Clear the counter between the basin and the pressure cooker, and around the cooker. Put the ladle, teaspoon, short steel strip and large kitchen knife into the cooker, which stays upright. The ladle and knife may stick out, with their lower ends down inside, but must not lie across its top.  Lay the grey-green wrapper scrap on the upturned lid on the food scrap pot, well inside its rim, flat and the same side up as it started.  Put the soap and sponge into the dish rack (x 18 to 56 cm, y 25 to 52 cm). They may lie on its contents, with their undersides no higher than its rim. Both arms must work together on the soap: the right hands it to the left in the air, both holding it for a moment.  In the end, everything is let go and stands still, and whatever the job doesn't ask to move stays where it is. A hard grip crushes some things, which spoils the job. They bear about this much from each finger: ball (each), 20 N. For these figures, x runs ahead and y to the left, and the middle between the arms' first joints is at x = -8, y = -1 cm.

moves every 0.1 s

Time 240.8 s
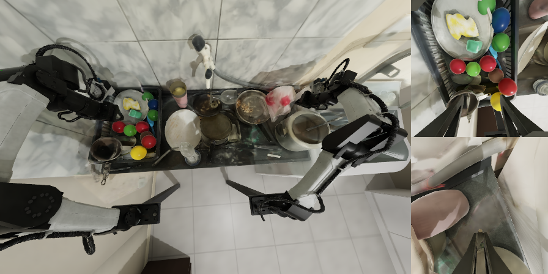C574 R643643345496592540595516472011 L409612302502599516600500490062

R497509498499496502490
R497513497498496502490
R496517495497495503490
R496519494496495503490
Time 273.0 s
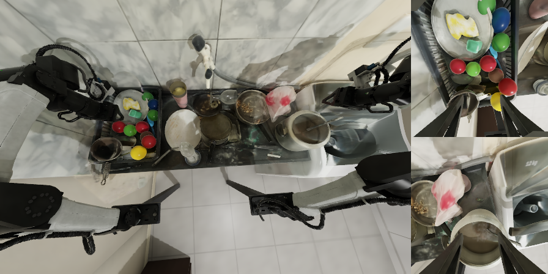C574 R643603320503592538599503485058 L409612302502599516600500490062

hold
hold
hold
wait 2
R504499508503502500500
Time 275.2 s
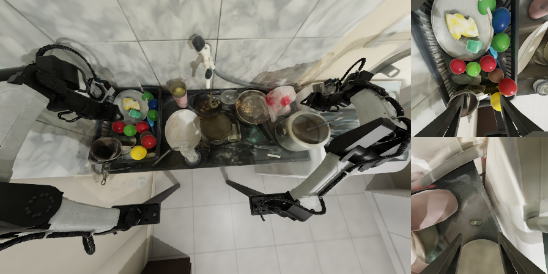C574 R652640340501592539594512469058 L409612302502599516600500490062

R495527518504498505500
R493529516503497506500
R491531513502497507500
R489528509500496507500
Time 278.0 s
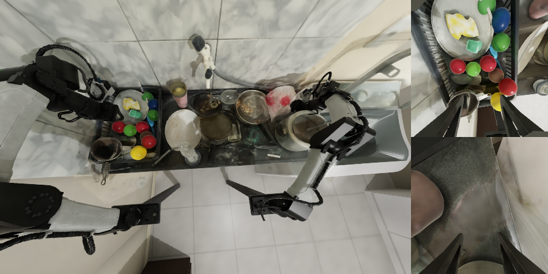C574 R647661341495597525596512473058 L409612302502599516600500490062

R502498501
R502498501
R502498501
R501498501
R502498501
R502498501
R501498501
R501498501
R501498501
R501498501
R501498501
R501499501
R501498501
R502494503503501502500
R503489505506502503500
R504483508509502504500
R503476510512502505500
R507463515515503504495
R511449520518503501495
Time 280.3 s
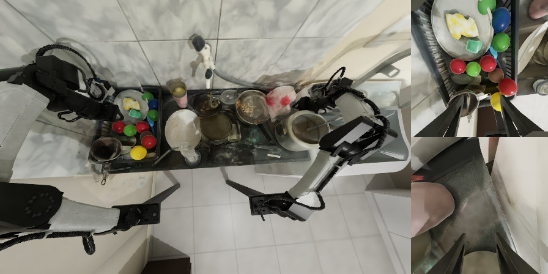C574 R649650342496593535595515472047 L409612302502599516600500490062

R504419503513500493494
R503416499513499493500
R499411488511496492495
R496408480509494491500
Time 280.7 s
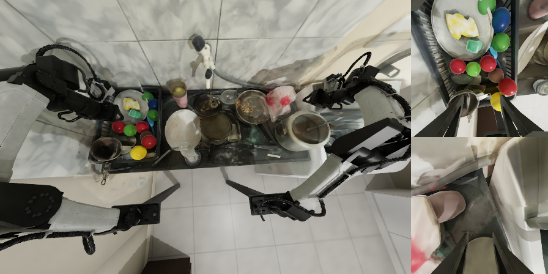C574 R648629341500590543596512474040 L409612302502599516600500490062

R487414463504487490500
R478424450498480489500
R469447441491474489500
R465465439487470489500
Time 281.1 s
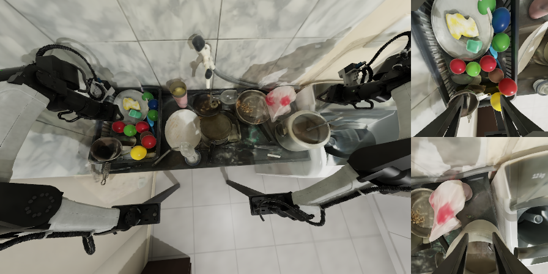C574 R642609328501590543600503492039 L409612302502599516600500490062

R461482439484468490494
R459490439482467490494
R456491442484465488500
R455489443486464487500
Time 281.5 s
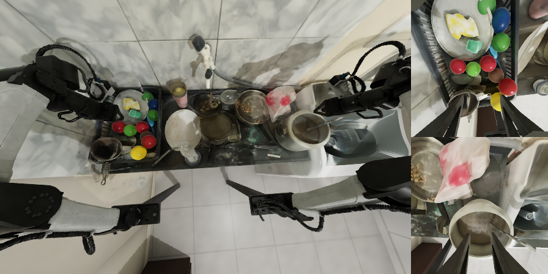C574 R631608311499597525597495522034 L409612302502599515600500490062

R458490443488464485500
R463492444490465484500
R466499445491466483500
R470505448491466482500
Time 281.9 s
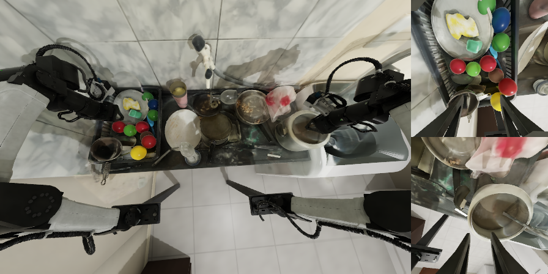C574 R618610293504599512583490555034 L409612302502599515600500490062

R475511453492466481500
R479515459494467480500
R484522465495467479500
R488526470495468479500
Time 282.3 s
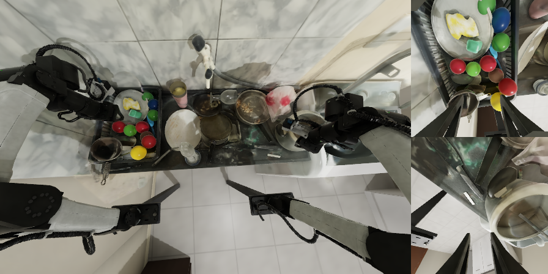C574 R608618276517598503558488581034 L409612302502599515600500490062

R494536479497468479495
R498545486498469480495
R502551494500471482500
R504552503503474484500
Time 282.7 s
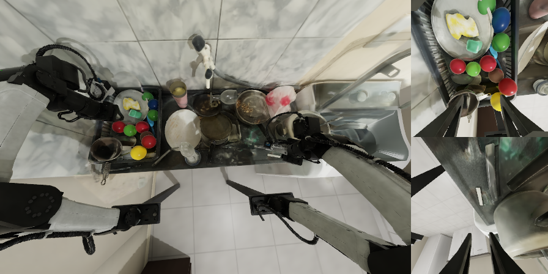C574 R605635267532595501528490595029 L409612302502599515600500490062

R505542510507479487500
R505536512507483489500
R505519514507489492500
R504507514507493495500
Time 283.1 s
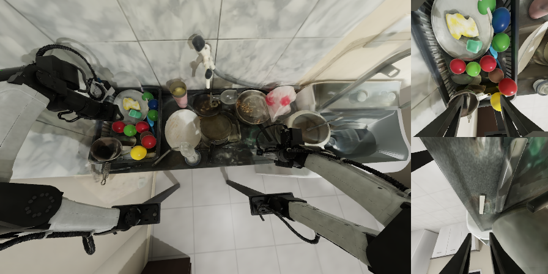C574 R606647267538592507513487598029 L409612302502599515600500490062

R503499513506496496500
R502499507504497497500
R501500501502497498500
R501500499501498498500
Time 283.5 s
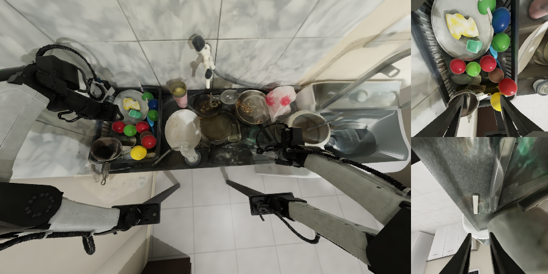C574 R606647269539591511510483598029 L409612302502599515600500490062

hold
hold
R500498501
R500498501
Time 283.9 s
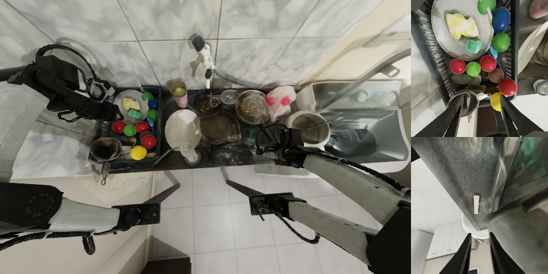C574 R607647269540591511509483598029 L409612302502599515600500490062

R500498501
R500498501
hold
hold
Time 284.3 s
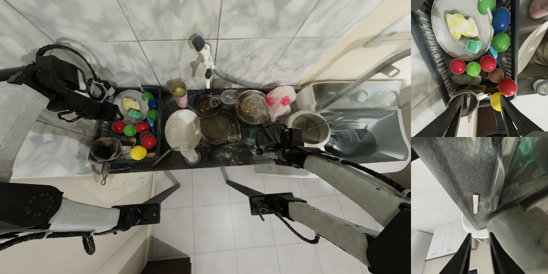C574 R607647269541591512509483598029 L409612302502599515600500490062

hold
hold
R499511500498499500500
R499522501496498500500
R499533501494498500500
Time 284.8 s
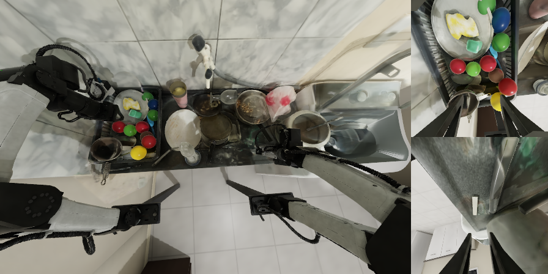C574 R606649269541591512508484598029 L409612302502599515600500490062

R499538500493498500500
R499528501495498500500
R499523503497498500500
R499521504497498500500
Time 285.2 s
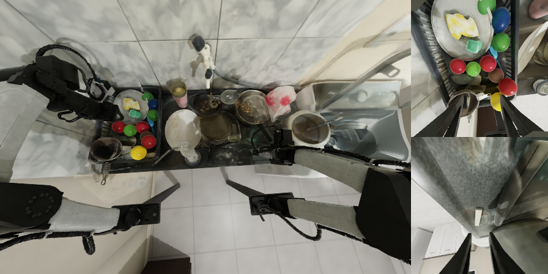C574 R606657270540591508507488599029 L409612302502599515600500490062

R499522501496498500500
R500517500496498500500
R500514501497499500500
R500514501496499500500
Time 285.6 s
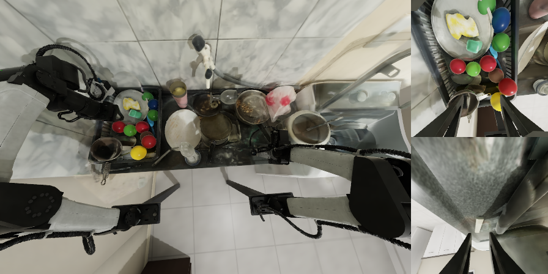C574 R606662270540591507506490599029 L409612302502599515600500490062

R500515499494499500500
R500513500495499500500
R500511504496500500500
R500511505496500500500
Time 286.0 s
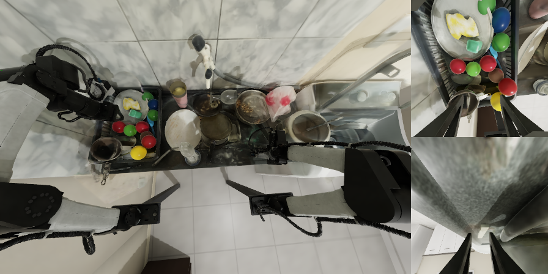C574 R606665269540592503505494600029 L409612302502599515600500490062

R500510504496500500500
R500508502497500500500
R500505502
R500505502
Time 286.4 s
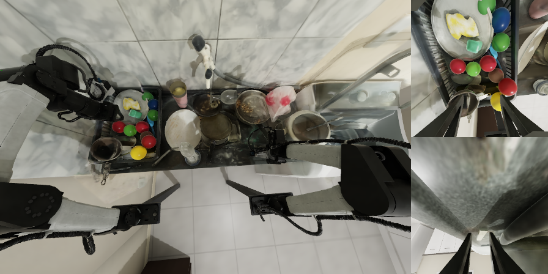C574 R606666269540592502505496600029 L409612302502599515600500490062

R500505502
R500505502
R500504501
R500503499
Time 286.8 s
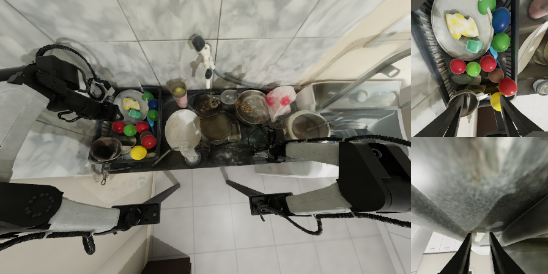C574 R606666270541591501505496600029 L409612302502599515600500490062

R499503498
R499503498
R499503497499500501471
R499503498499500501471
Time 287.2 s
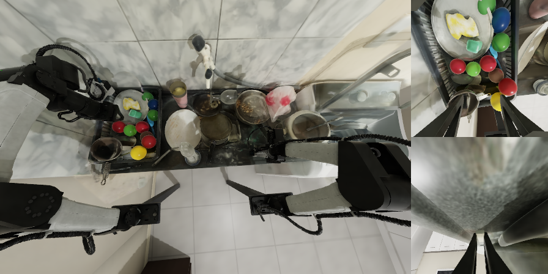C574 R606666270542591501505497600011 L409612302502599515600500490062

R499502498499500501490
R498502499500500502490
R498502499500500502490
R498495499
R498487499
R498479499
R498471499
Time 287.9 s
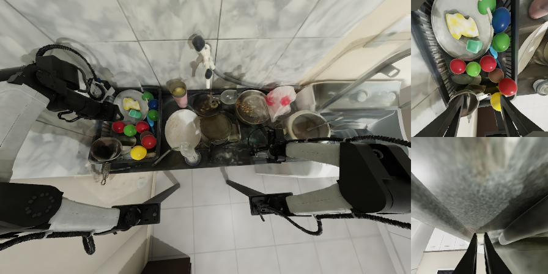C574 R606664270542591501505497600011 L409612302502599515600500490062

R498474500
R498482498
R498490494497500502490
R498493494497500502490
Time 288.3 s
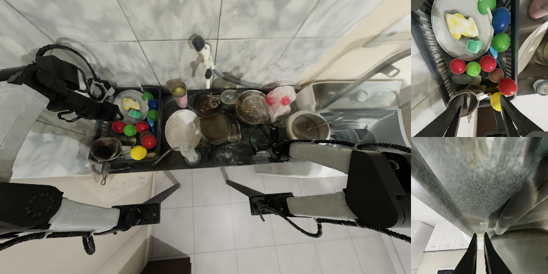C574 R606661270542591501505497600011 L409612302502599515600500490062

R498493497
R499493499
R499494501
R500497501
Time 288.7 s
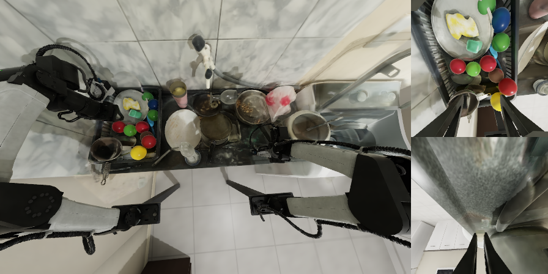C574 R606659270541591500505498600011 L409612302502599515600500490062

hold
hold
hold
hold
R499489500501502501490
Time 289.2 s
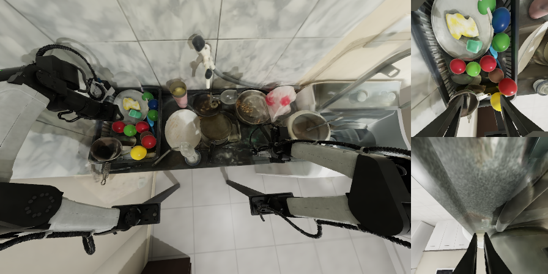C574 R606659269540591500504498600011 L409612302502599515600500490062

R499478500502503502490
R497456498502507506490
R497441494502511510490
R497431490500517516490
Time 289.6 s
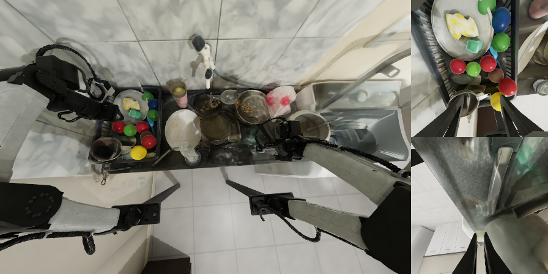C574 R606643273535594505509491599011 L409612302502599515600500490062

R497428484498520521490
R499433484496522525490
R499439486496522528490
R503447494497523529490
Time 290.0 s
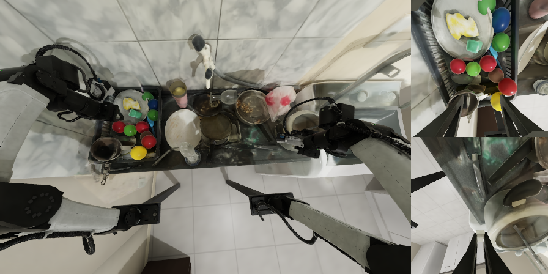C574 R610619274516599505532490594011 L409612302502599515600500490062

R504452502499524530490
R509464513501526531490
R511475521503528532490
R515488530506530532490
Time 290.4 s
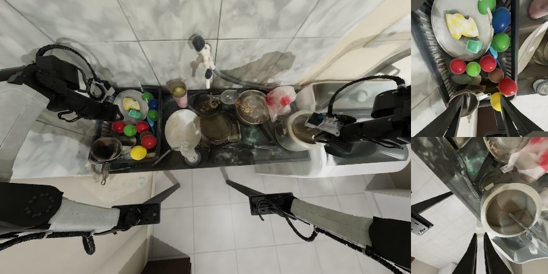C574 R618604280494599511557494582011 L409612302502599515600500490062

R517495538509531531490
R520510549511533528490
R522521557513534526490
R520536559513532521490
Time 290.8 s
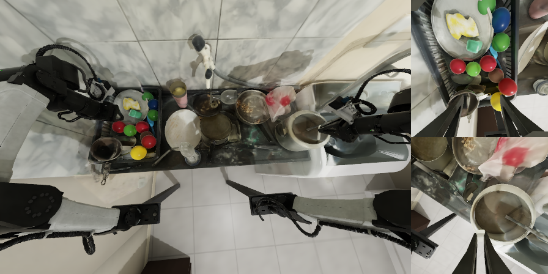C574 R625606291476594524580505560011 L409612302502599515600500490062

R522544561515530516490
R517552550515524512490
R512559538514519510490
R508559528512513507490
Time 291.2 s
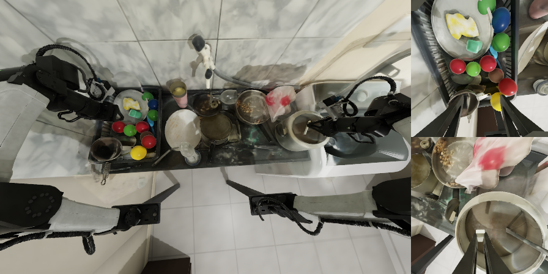C574 R628620300473589537590510543011 L409612302502599515600500490062

R507554524512509505490
R506547525511506503490
R504543524509505502490
R503540523507503502490
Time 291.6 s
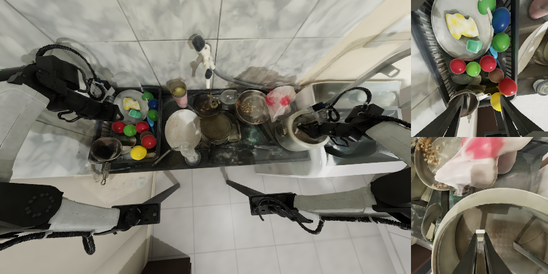C574 R629633304474586543592509538011 L409612302502599515600500490062

R500538520506502502490
R498535518505502502490
R494534516504501502490
R493531515504501503490
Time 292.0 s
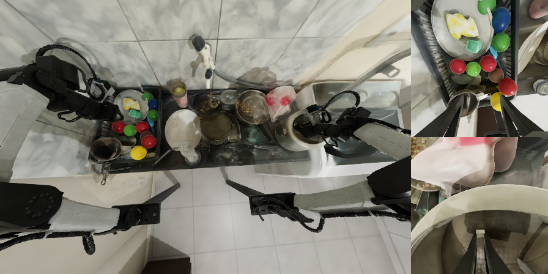C574 R629640306475586545592508537011 L409612302502599515600500490062

R493530514503501503490
R494524511503501503490
R494519509503501503490
R494515507502501503490
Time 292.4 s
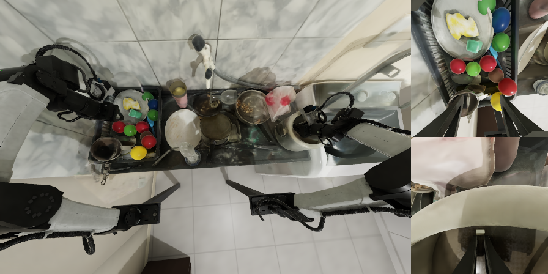C574 R629643308475585546593507537011 L409612302502599515600500490062

R493515506502500503490
R493515505502500503514
R493515505502500503512
R494513504501500503510
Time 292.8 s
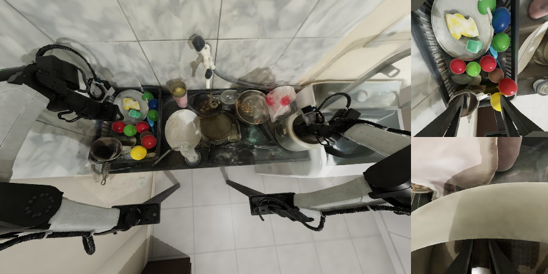C574 R628646308474585546593508537022 L409612302502599515600500490062

R496507504
R499501504
R500499503
hold
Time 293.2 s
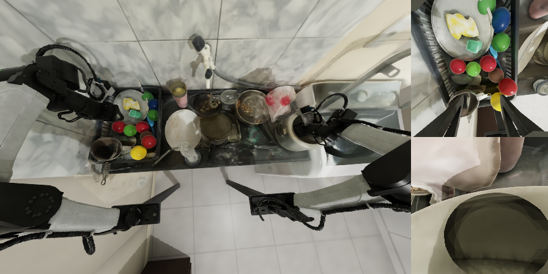C574 R628647310473584548593509537022 L409612302502599515600500490062

hold
R501493497
R502484495
R503474492
R505463490
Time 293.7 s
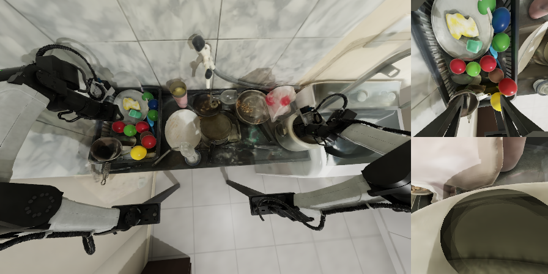C574 R627647309472584546592511537022 L409612302502599515600500490062

R508449490
R512436492503500497500
R514427493500498496500
R513425492496497496500
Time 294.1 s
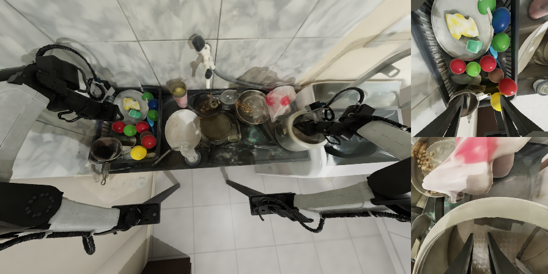C574 R629633309472584546592510537022 L409612302502599515600500490062

R505429487492490494500
R497435479488484492500
R489449470487476490506
R483460466488470488506
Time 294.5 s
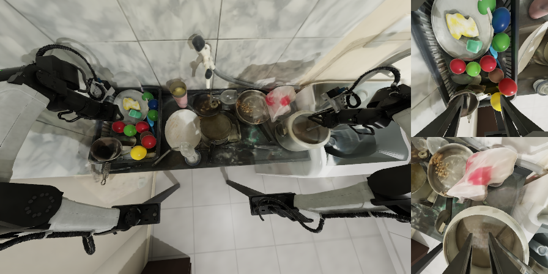C574 R631615310472587541587505549026 L409612302502599515600500490062

R476476464489466488507
R475483464491464488500
R475486467494463487506
R476484471497462485500
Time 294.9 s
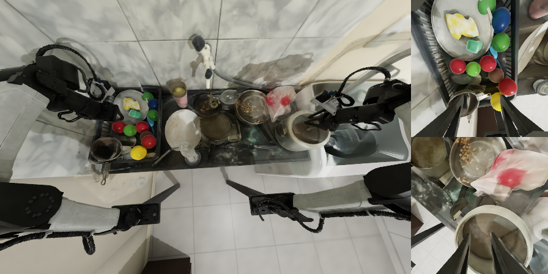C574 R622614304468591525567503574034 L409612302502599515600500490062

R472485472499462483508
R466487469499463482506
R456496464496467479512
R451504464496471475509
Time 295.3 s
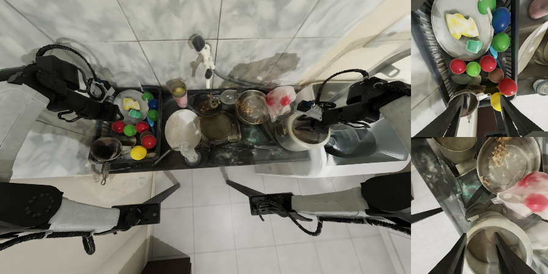C574 R607615297473595513536498593047 L409612302502599515600500490062

R451515469498478472512
R457522475501484470507
R464532483504488470506
R468539489506491472500
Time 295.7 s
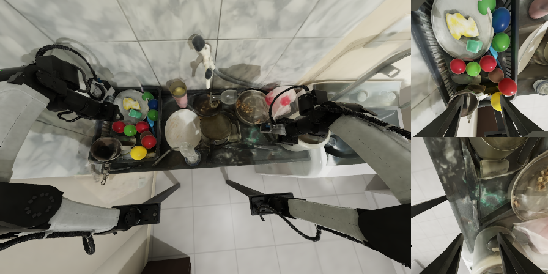C574 R585627286491600503510498599058 L409612302502599515600500490062

R473546497507494475500
R476549503509496478500
R484549509509499482500
R488552510507501484500
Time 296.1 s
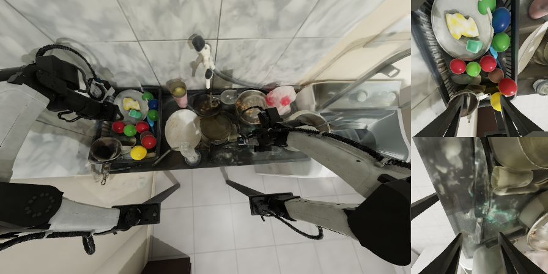C574 R571645282505600504498496600058 L409612302502599515600500490062

R496542510507503487500
R499532511508503489500
R505515512508503491500
R508504511507503492500
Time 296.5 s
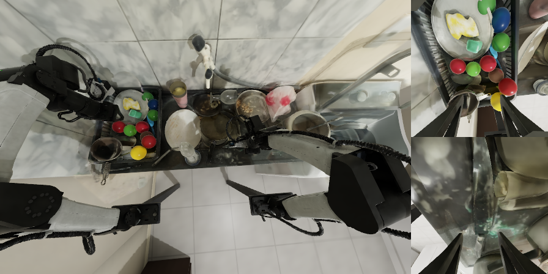C574 R568657282510599507499493600058 L409612302502599515600500490062

R511497508505502493500
R512496504503502493500
R512496502502501493500
R512497501501501493500
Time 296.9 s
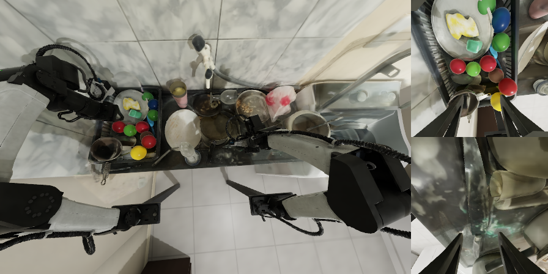C574 R568656284512599510500490600058 L409612302502599515600500490062

R511497500501501494500
R509497500500501495500
R506498499500500497500
R504498498
